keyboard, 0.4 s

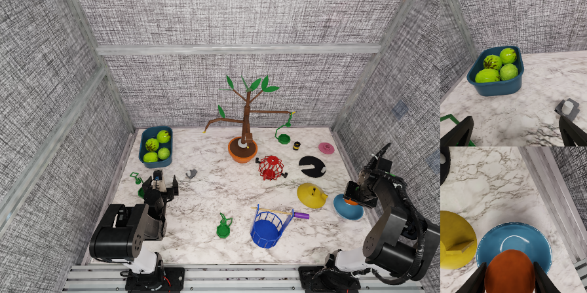R 525 795 386, 14 96 24, 87 -1 -49, 51. L -251 778 476, -10 19 98, 99 9 8, 93. Camera 887, -1 77 64, 100 1 0

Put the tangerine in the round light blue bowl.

R> x4
